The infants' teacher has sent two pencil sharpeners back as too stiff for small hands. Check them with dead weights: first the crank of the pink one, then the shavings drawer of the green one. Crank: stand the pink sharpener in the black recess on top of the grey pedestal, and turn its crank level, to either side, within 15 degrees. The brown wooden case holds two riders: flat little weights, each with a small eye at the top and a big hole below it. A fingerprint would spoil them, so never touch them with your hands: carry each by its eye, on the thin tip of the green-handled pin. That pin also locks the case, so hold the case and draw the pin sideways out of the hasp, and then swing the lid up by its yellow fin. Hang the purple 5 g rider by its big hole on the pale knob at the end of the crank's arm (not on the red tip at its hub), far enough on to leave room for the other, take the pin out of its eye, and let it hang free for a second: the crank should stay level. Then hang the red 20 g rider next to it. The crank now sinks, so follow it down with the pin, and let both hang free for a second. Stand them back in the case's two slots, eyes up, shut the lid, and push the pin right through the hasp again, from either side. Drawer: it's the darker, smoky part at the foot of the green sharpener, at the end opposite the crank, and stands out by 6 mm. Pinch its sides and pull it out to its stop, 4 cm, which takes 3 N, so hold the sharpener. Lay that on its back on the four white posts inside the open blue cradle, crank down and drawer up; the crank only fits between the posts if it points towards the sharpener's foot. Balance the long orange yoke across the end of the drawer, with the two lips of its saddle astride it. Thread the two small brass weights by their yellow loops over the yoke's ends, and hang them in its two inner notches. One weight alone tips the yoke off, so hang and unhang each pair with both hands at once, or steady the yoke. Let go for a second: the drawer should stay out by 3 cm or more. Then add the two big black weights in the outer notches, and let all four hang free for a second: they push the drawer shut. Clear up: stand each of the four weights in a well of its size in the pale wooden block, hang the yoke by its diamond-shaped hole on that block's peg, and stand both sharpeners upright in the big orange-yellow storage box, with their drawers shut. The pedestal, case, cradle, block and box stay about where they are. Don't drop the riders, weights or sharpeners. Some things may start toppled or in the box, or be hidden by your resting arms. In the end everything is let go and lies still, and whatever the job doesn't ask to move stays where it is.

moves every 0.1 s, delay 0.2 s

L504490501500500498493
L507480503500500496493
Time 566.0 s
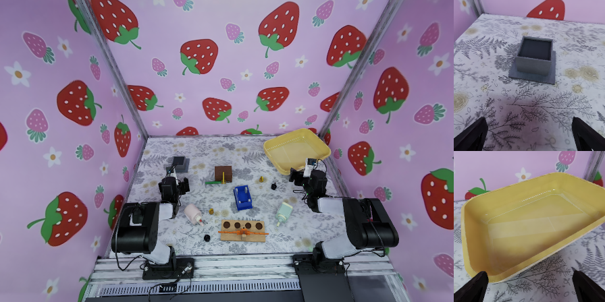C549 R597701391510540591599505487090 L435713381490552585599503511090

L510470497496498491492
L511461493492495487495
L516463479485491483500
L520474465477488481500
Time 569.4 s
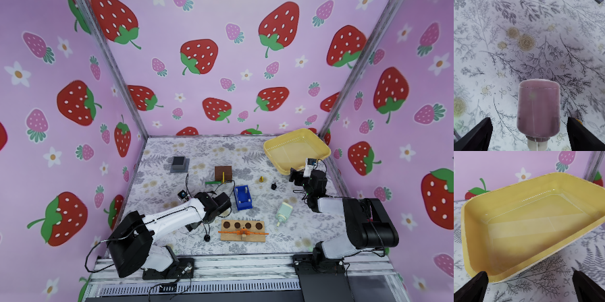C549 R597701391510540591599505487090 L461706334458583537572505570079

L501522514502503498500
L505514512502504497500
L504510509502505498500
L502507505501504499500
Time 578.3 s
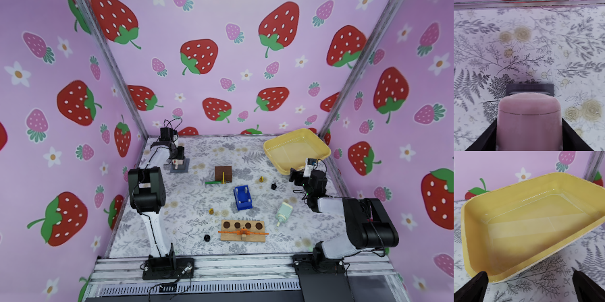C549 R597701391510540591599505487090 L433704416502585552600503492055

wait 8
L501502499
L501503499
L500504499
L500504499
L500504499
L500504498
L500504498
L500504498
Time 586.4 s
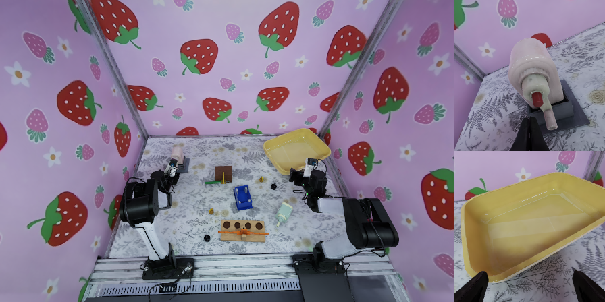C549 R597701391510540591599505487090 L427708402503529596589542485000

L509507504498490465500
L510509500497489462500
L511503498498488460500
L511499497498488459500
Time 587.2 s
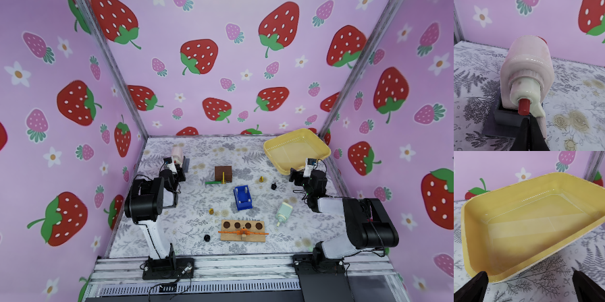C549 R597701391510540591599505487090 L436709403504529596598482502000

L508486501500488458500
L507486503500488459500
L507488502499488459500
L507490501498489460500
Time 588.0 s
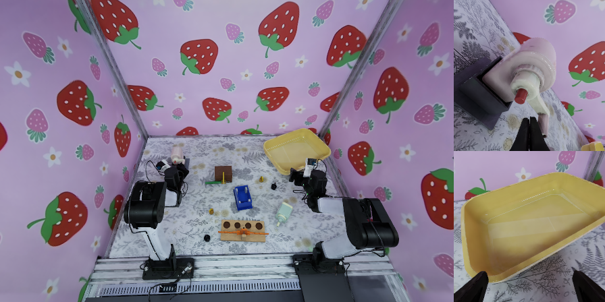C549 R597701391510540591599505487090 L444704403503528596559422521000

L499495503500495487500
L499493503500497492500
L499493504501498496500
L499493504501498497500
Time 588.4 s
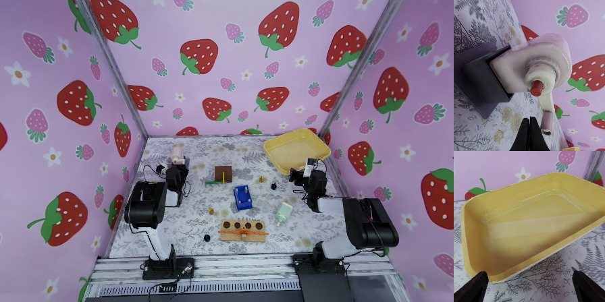C549 R597701391510540591599505487090 L445705402503530595542413526000

L499493504
L499492504
L499492504
L499493503
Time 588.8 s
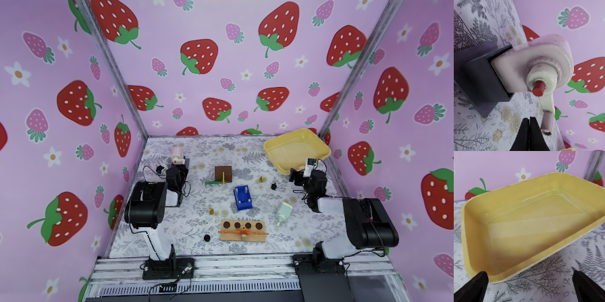C549 R597701391510540591599505487090 L445705402502530595540412527000

L499496501
hold
hold
hold
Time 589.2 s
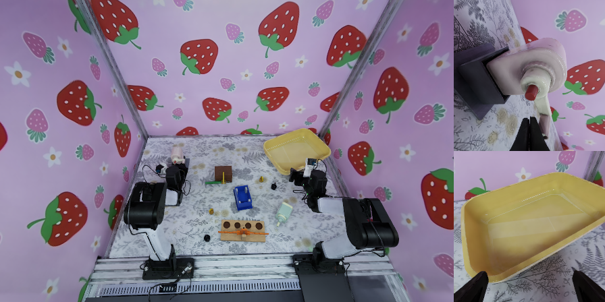C549 R597701391510540591599505487090 L444703403502529596539412526000

L498507495498501502500
L497515490497501504500
L497515485497503507500
L499514481497504511500
L499509479499504511500
L499502480501504510500
L499496486503503508500
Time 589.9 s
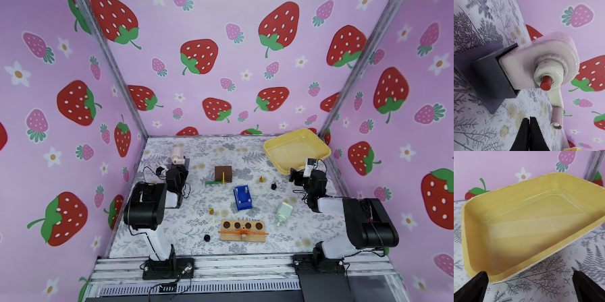C549 R597701391510540591599505487090 L444707400502533595543415529000

L499493492503503506500
L499495496503502504500
L499499496502502503500
L499503496
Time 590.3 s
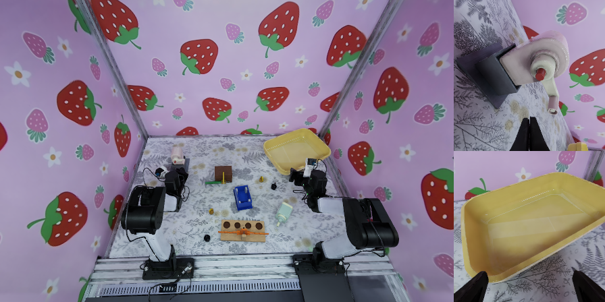C549 R597701391510540591599505487090 L444705397502531595549417526000

L499505495
L499506495
L499506495
L499506496
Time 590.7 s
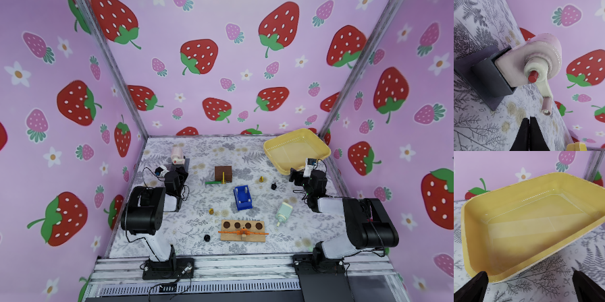C549 R597701391510540591599505487090 L444703397502529596549417524000

L500504497
L501504499
L501504499
L501503500
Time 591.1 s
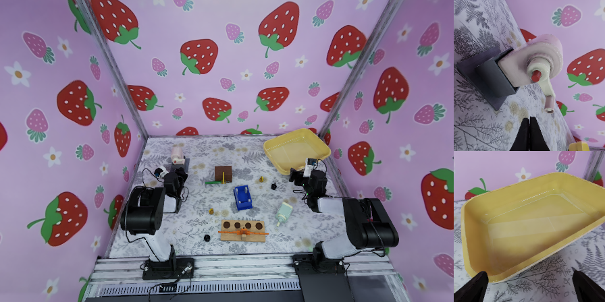C549 R597701391510540591599505487090 L443704396502529596551417524000

L500504499
L500504499
L500504499
L500503500
L500502500
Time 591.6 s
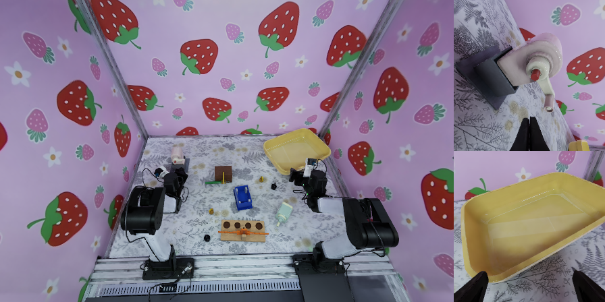C549 R597701391510540591599505487090 L444704396502528596551417523000

hold
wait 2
R491491502501498500493 L501498502499501502522
R483482505503497500493 L503496504499503504522
R465477505502494499486 L508494505497507511514
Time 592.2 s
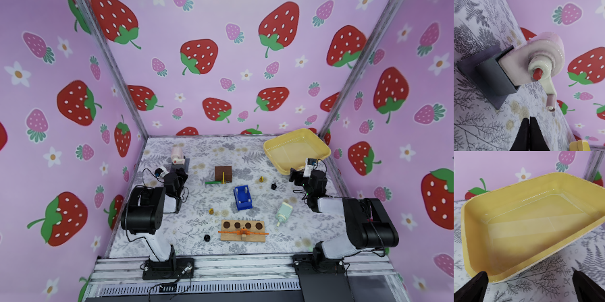C549 R597701391510540591599505487089 L444705395502529596551418524004

R452473505501492499486 L513489506497512516500
R438485502496490497486 L520486504496518522500
R431501500491490496486 L525485500495523526500
R427508498489490495486 L527489497494525529500
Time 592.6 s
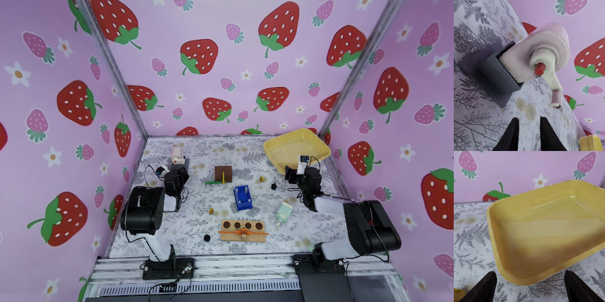C549 R584695393501539592600505497070 L445706396505534594560424524022

R427510498489490495486 L526494495493527530500
R429509498490491495486 L524498493493528530500
R428507499492491495486 L522498493493528529500
R427508499493491495486 L523496492495530528500
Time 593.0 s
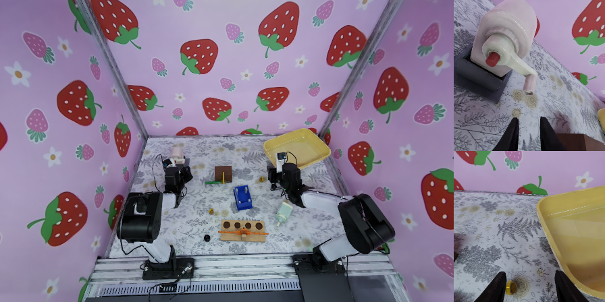C549 R556694393487545588599501514049 L451705394516543589582444512022

R427510499493491495486 L523495492496531528500
R427513499493490495486 L524499491496532526500
R427515499493489495490 L524503490496533525500
R434518498493490495500 L524507489496535524500
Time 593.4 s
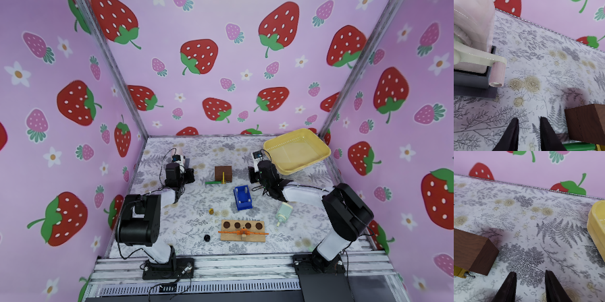C549 R529695393476550583596499529027 L455707392526555579594468491022

R441520498493491495500 L523511488495536522500
R462516498495494496500 L524511487496536521500
R479511499496497497500 L524510486497537519500
R493507498497499498500 L525507486500538517500
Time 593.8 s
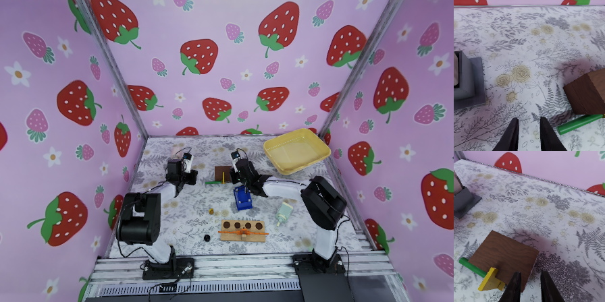C549 R506699394467555577591497541020 L459710389536565567592489462022

R496504499 L524505487501539516500
R497504499 L524505487502540514500
R497505499 L525505486503540512500
R496504499 L525506486504541510500
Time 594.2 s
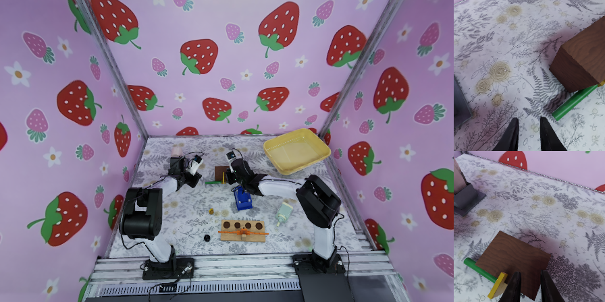C549 R504700394467557576591497542020 L464713387544573553574504433022

R497503499 L525507485505541508500
R497502498 L521508486506540506500
R498501498 L518508487506540504500
L513506487507537502500
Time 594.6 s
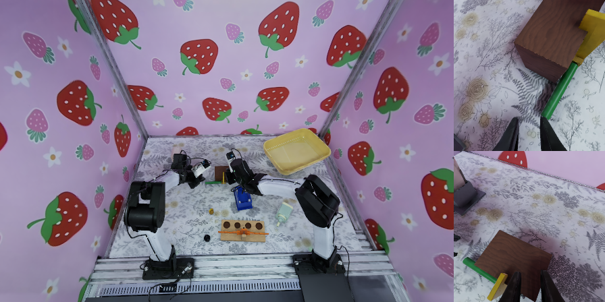C549 R503701394467558575591497542020 L468716385552577538543515411022

L510504487507534501500
L507499486506526499500
L506495487505520498500
L506493490503513497500
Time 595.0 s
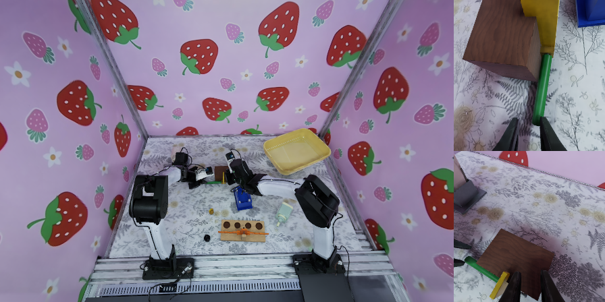C549 R503701393467558575591497542020 L470720384559577525510523403022

L506493493500508497500
L506494495499505497500
L505494496498503497500
L505494496497502496500
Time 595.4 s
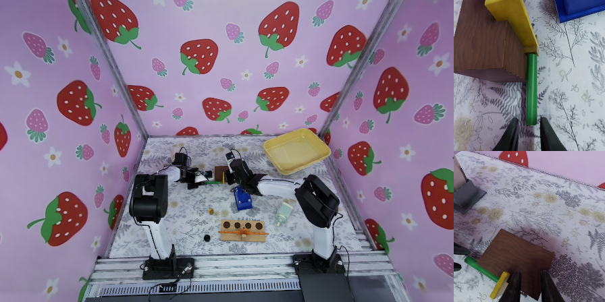C549 R503701393467558575591497542020 L470720382561577521498528404022

L505494496497502496500
L504495497497501497500
L503497497498501498500
L501500497
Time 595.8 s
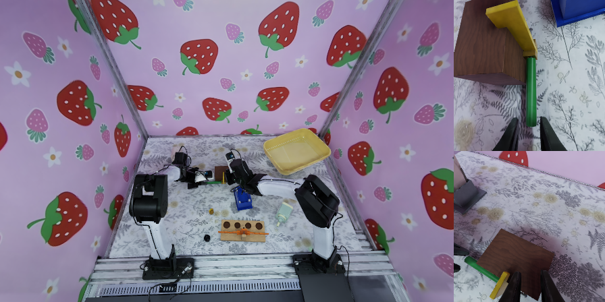C549 R503701393467558575591497542020 L471719382562576520496528404022

L500501498
L500501500
hold
hold
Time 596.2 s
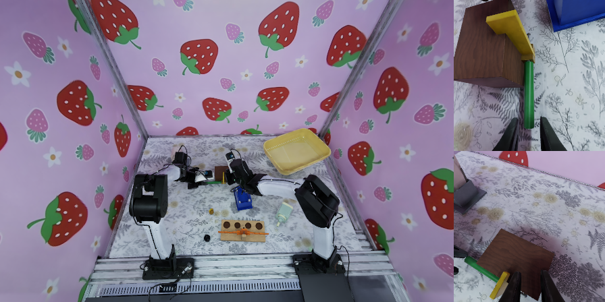C549 R503701393467558575591497542020 L472718381564575518496526404022

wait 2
R503506499 L505502500501501501500
R505512497499501499500 L510504500501502501500
R505517497 L512509502
R505522497500501498500 L512514505502501501500
R503520499501502499500 L509516509
R500515501502502500500 L505517511502498501500
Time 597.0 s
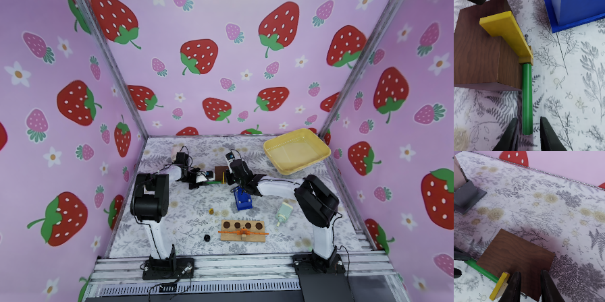C549 R503703393467558575591497542020 L474720381564575517494526404022

R500509501503502500500 L502514509501497501500
R502507500 L501510506
R504507499 L501505504
R505508499 L501503502
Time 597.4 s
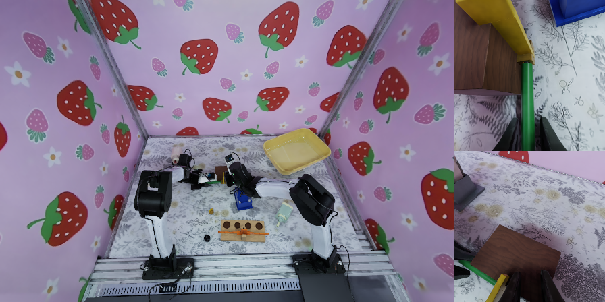C549 R501706394467557575591497542020 L475725383564575517494527404022

R506508498 L501504501499498502492
R506508498 L501504500499499502492
R506507497 L501504499499499502488
R506507497 L501504500499499502490
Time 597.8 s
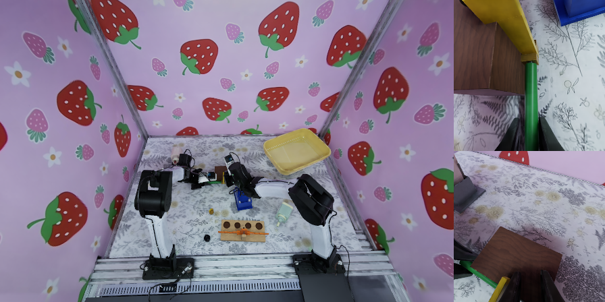C549 R501706394467556576591497542020 L475725384564574518495528404017

R506507498 L501503500499499502491
R506507498 L500503500500499502495
R505507498498500498500 L500503500500499502495
R505507498498500498500 L500503500500499502495
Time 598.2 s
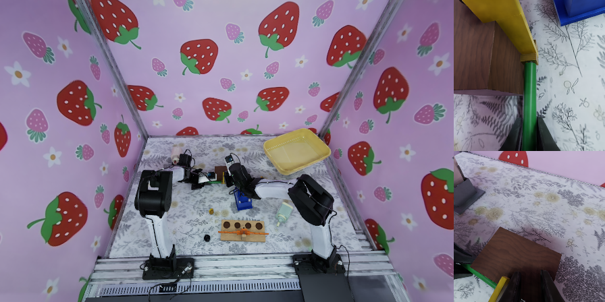C549 R501706394467554577591497541020 L475725384564574518495527404013

R505507497497500498500 L500503500
R504507497497500498500 L500503500
R504507497497500498500 L499503500
R504507497497500498500 L500502500
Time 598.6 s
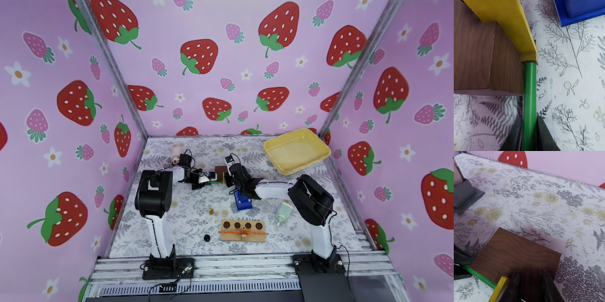C549 R501706394467554578591497541020 L476725384564574518496527404013

R504507497497500498500 L500502500
R503507497497499498500 L500502500
R502506497498499498500 L500502500
R501505497 L500502500
R501505497 L500502500
R501505497 L500502500
R502505497 L500502500
R502505497 L500502500
R502505498 L500502500
R501504498 L500502500
R501504498 L500502500
R501504498 L500502500
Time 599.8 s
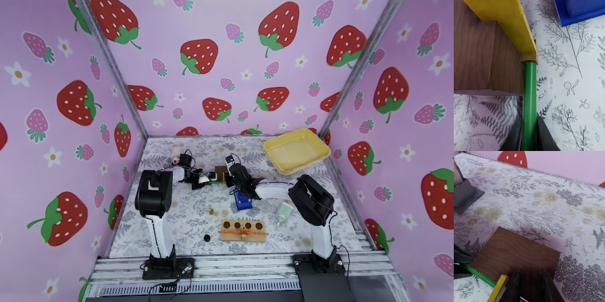C549 R502706394467554577591497541020 L476725384564575518496526404013

R501504499 L500502500
R501504499 L500502500
R501504499 L500502500
R501504499 L500502500
R501504499 L500502500
R501504499 L499502500
R501504499 L500502500
R501504499 L500502500
R501504499 L496494501502499503490
R501503499 L492486503504498504490
R501504499 L490489501503498505490
R501504499 L488492499501497506490
R501503499 L485495499500497506490
R501504499 L484497498499496507490
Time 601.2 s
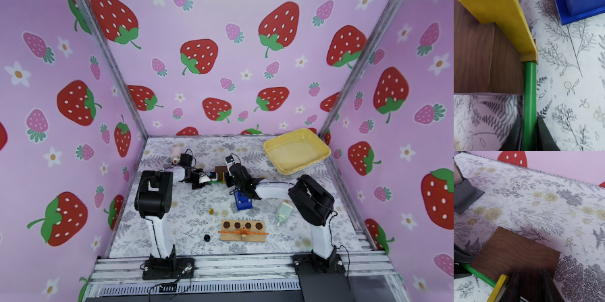C549 R502706394467554577591497541020 L475725384562576519495527404013

R501504499 L486497497499497506490
R501504499 L486497498499497505490
R501503499 L487498498499497505490
R501503499 L488498498499498504490
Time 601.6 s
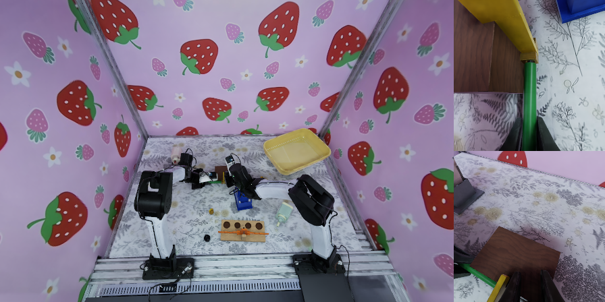C549 R502706394467554577591497541020 L475724384560578519495527404013

R501504499 L487498498499498504490
R501504499 L487498498499498504490
R501504499 L489498499500498504490
R501504499 L491498499500498503490
R501504499 L494499500
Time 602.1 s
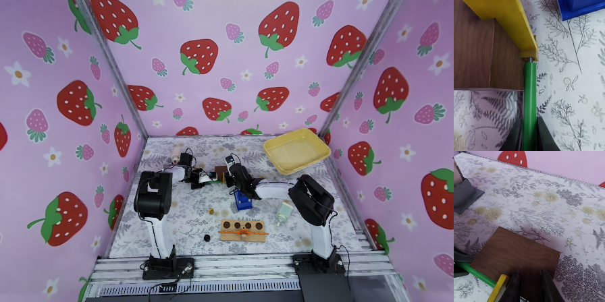C549 R502706394467554577591497541020 L474724384558579519496527404013

R501504499 L497500499
R501503499
R501503499
R501503499
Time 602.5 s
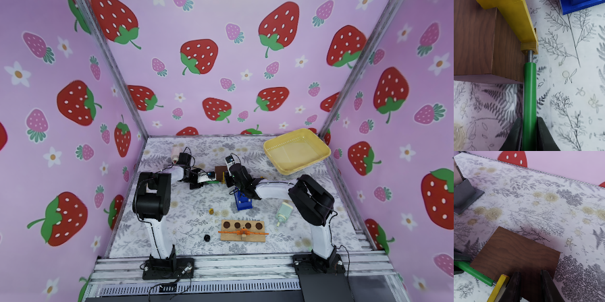C549 R502706394467554577591497541020 L472723383556580520497526403013

R501504499 L498501499
R501504499 L495501499500501498490
R501504499 L493501499
R501503499 L492500500
R501503499 L493500500
R501503499 L494500501501500498490
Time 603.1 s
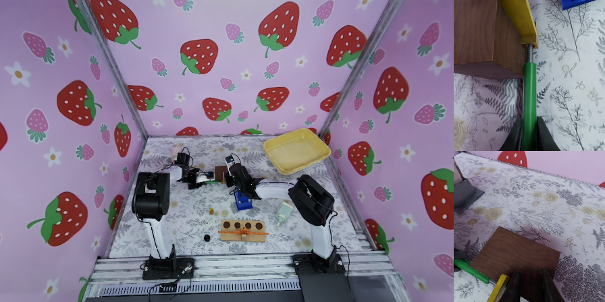C549 R502706394467554577591497541020 L470723383556580520497526403013

R501503499 L497500501
R501503499
R501504499
R501504499
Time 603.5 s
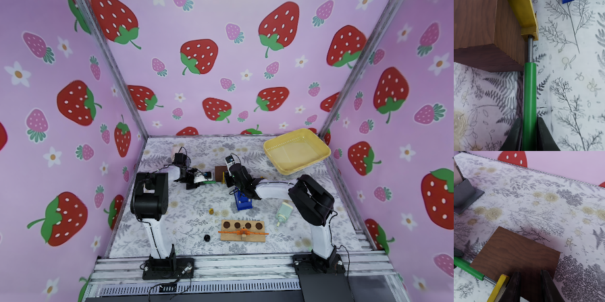C549 R502706394467554577591497541020 L467724383556580520497526403013

R501503499
R501503499
R501504499
R501503499
R501504499 L503500501
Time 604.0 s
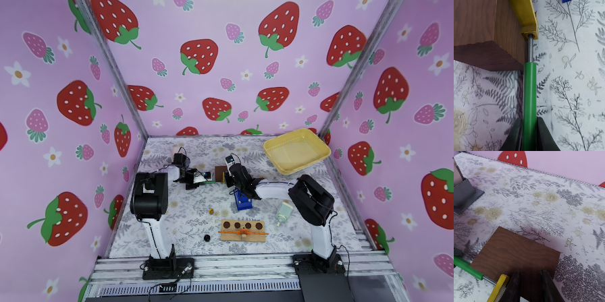C549 R502706394467554577591497541020 L467724383557580520497527404013

R501504499 L503500501
R501503499 L503500502
R501503499 L503500501
R501504499 L502500501
R501504499 L498500501
R501503499 L495501501500500499490
R501503499 L491500501500501498490
R501503499 L488499501
R501503499 L491499500500501497490
R501504499 L495500500
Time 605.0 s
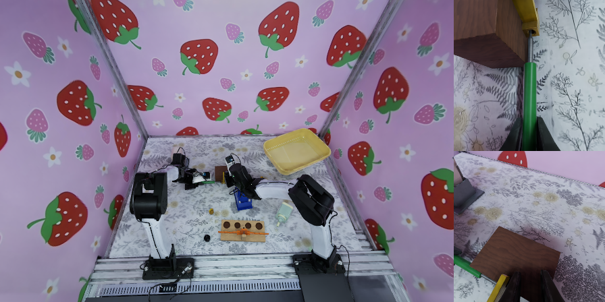C549 R502706394467554577591497541020 L465724383557579521497527404013

R501504499
R501503499 L503499498499502497490
R501504499 L504499498499502497490
R501504499 L504499498499502497490
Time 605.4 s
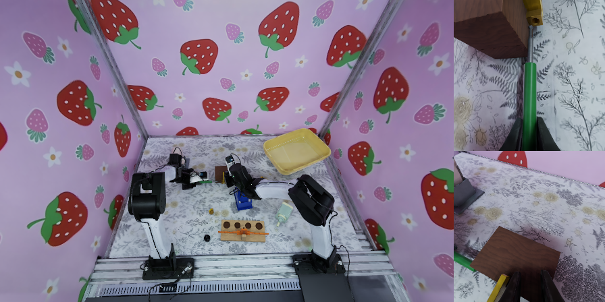C549 R502706394467554577591497541020 L462724384556579522499528404013

R501503499 L504499498499502497490
R501503499 L504498498499502497490
R501504499 L504497499499501497490
R501503499 L503496499
R501503499 L503496501
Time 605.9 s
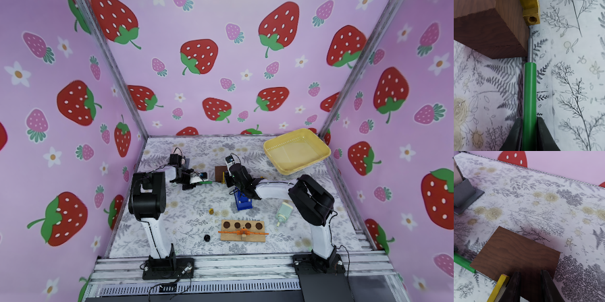C549 R502706394467554577591497541020 L463725383557579521498527404013

R501503499 L502497501
R501504499 L501498501
R501504499
R501504499
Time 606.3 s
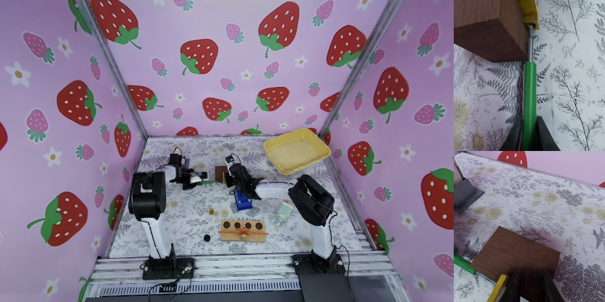C549 R502706394467554577591497541020 L464724383559578520498527404013

R501503499
R500490498500499500500 L498501498
R500477498501499502500 L496503497
R502475493501499501500 L491498492500499500490
R502472491 L486494488502497499490
R498469487506502504506 L482493480501494500490
